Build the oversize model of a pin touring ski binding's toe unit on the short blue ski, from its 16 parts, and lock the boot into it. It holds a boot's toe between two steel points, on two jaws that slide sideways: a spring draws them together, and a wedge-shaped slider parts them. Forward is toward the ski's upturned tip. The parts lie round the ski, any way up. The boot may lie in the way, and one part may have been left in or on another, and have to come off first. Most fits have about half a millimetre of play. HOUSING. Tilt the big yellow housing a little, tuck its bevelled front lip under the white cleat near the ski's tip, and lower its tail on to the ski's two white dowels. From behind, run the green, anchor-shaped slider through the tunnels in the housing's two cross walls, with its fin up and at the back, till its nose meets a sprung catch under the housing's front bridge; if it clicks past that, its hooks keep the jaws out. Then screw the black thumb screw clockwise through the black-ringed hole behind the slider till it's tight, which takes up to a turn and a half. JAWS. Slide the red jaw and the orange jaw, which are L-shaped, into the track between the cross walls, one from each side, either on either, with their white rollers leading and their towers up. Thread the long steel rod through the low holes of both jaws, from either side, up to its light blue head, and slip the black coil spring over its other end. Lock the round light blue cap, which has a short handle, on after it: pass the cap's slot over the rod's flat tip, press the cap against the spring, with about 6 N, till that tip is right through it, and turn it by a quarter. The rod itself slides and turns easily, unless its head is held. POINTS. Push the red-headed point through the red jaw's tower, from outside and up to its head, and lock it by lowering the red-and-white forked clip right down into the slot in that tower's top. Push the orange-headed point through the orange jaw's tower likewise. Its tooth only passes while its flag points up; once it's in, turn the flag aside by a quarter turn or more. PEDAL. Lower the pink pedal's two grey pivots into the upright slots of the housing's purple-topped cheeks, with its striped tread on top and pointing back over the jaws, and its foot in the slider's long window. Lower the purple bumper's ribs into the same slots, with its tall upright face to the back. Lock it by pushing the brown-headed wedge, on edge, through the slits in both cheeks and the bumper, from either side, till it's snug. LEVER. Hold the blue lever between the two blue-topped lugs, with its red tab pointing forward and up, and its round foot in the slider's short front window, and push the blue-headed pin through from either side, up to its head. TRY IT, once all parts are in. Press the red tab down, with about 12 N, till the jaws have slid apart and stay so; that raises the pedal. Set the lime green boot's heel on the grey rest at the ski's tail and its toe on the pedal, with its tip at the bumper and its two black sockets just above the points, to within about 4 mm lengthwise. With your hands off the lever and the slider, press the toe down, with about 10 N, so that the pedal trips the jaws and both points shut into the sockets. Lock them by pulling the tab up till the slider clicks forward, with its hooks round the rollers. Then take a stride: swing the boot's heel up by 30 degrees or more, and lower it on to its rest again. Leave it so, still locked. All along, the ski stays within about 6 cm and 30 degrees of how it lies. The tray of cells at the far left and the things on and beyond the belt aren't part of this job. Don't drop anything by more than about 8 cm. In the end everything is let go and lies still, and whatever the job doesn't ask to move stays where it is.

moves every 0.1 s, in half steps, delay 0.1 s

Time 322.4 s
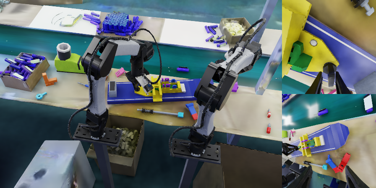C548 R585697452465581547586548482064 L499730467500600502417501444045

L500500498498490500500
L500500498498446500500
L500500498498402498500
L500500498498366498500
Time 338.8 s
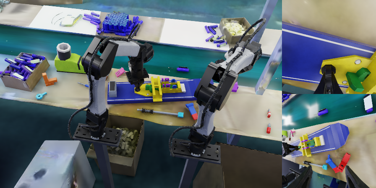C548 R585697452465581547586548482064 L498732468501600502595499531009

L498500502500508502524
L498500502500508502524
L498500502500506500518
hold
hold
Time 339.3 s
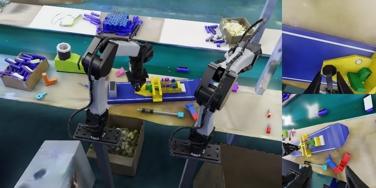C548 R585697452465581547586548482063 L498732468500600503596500527031

hold
hold
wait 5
R497506496495488493480 L502486500
R495512493490478487480 L502474500
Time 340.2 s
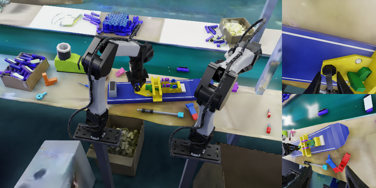C548 R586697452465581547586547482054 L498732468500600502596499527031

R492526485480462475489 L500458500502500498500
R487534482473446466500 L495450497504502497500
R484546472461428453500 L474438500511508490500
R484554464453414444500 L454430505518516483500
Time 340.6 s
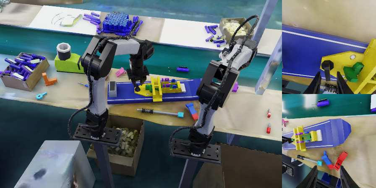C548 R583702452467589531594534499044 L499726468502600504596497526031

R487560455448406437500 L420418518526526472500
R492562451447402433500 L396420520531536467500
R501554451450408435500 L392424522535542464500
R507550452452414437500 L404428523537550464500
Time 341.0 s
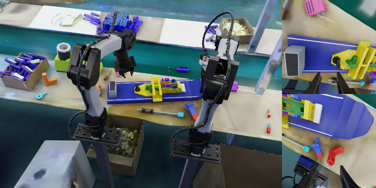C548 R577710448489599499590510542044 L481711473518596520596478520031

R513548453453428444500 L428440519534554469500
R516542457458436450500 L444448515530554471500
R519534465463446457500 L463450512528550473500
R518528469468452460500 L472446514528544473500
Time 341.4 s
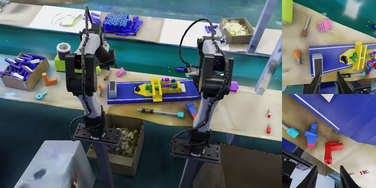C548 R576717443516597481571502570044 L466703476535589528593463501031

R521526477477466471500 L484458513523536478500
R521528481483478478500 L491470509517530481500
R520520487488488486500 L503482504514524488500
R515512492490492489500 L509488503511518490500
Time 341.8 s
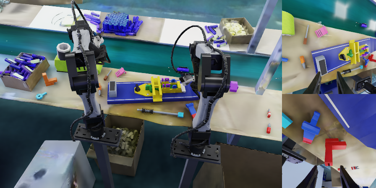C548 R577721441528593477562501579044 L462698477546583530589456486031

R511506492493494491500 L510492502507512493500
R509504491493494493500 L507492505507508495500
R508504489491494493500 L505494507505506495500
R504504489493496495500 L503494508505504495500
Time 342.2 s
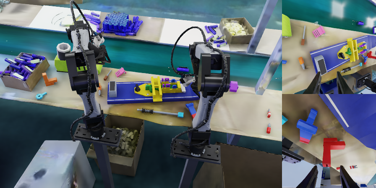C548 R578721441530593477561500579044 L463697477548583529588455483031

R503502491493496497500 L503494508506502497500
R501500492 L501496506
R501500494 L501496504
R499500494 L501498504
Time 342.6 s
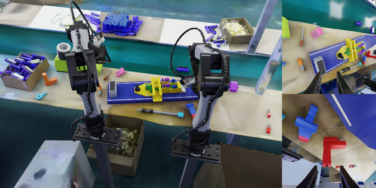C548 R579721441532592476559500581043 L463697477550581530587454482031

R499500494 L499498504
R499500496
hold
hold
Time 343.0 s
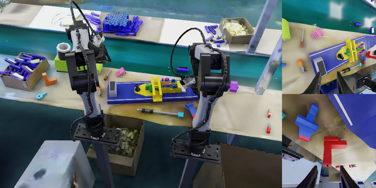C548 R578721440532591475559501581043 L463697478550581531587454481031

hold
R499512496
R501524494500496500500
R505534493
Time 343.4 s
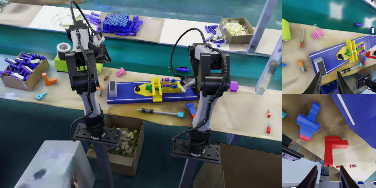C548 R578723438532591473559504581043 L463697478550581531587454481031

R510536502506496499500
R514532510510498498500
R516530514512500498500
R514524514512502498500
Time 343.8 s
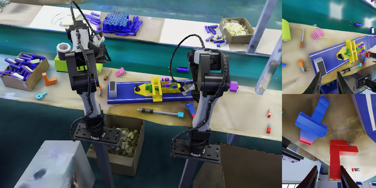C548 R579729436532590472557505582043 L463697478550581531587454481031

R514520514510502498500
R513514516510502498500
R510512515510502498500
R510508513508502499500
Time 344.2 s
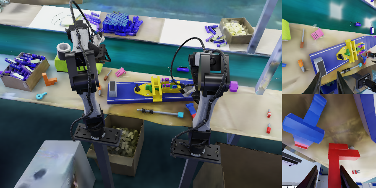C548 R580731436532591473557504582043 L463697478550581531587454481031

R508504513506502499500
R508502513506502499500
R508502513506502499500
R506500513508502499500
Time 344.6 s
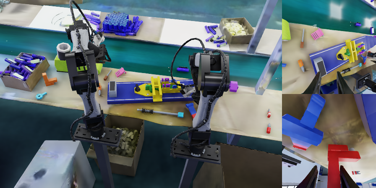C548 R580732436532591473557504582043 L463697478550581531587454481031

R506500511506502499500
R503500508
R503498506
R501498504
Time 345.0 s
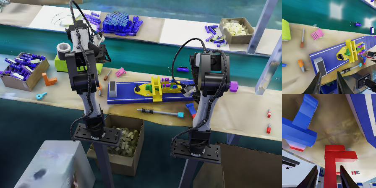C548 R581732437532591475558502582043 L463697478550581531587454481031

hold
hold
R500498502502500500460
R500498502502500500460
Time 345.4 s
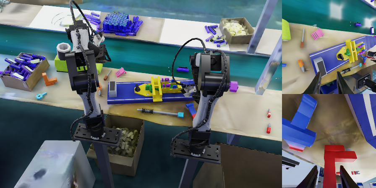C548 R581732437532591475558502582021 L463697478550581531587454481031

R500498502500500500479
R498498500500500500482
R498498500500500500482
R498498500500500500483
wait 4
R500486500
R500474500
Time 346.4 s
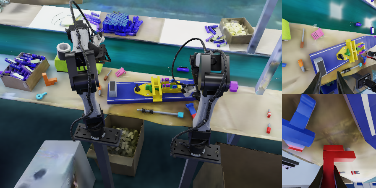C548 R581732437533591476558501582018 L463697478549581531587454481032

R500462498500502500490
R499458494498506500490
R497452490498514500490
R493450491498522502490
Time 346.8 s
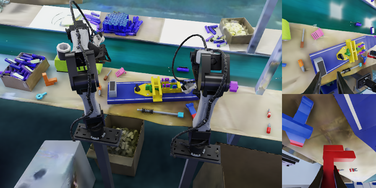C548 R581726440532591476560500580018 L463697478549581531587454481032

R489446492498532502490
R487446492498538502490
R482442491494544503490
R478442491492550503490
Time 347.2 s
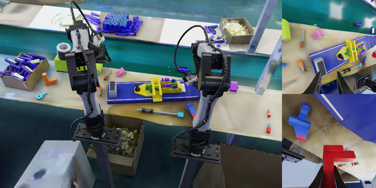C548 R580717442529592475570497571018 L463697478549581531587454481032

R460432506505568507490
R443424523518584509490
R413436552529602516490
R386458574532612523490
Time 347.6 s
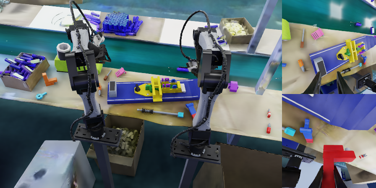C548 R573704452516597482593491536018 L463697478549581531587454481032

R366488587519620533490
R359504596510626541490
R364508602498626541490
R368506603492622542490
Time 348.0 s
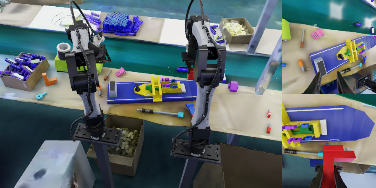C548 R554703469492599488598506480018 L463697478549581531587454481032

R373502598490616538490
R380500587485610537490
R390500575483600533490
R398502572480592531490
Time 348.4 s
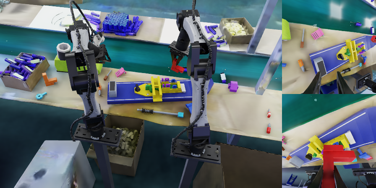C548 R540704483475597494578516439018 L463697478549581531587454481032

R409510566480584527490
R416518561479576523490
R425532554476572518490
R431542553476570516490
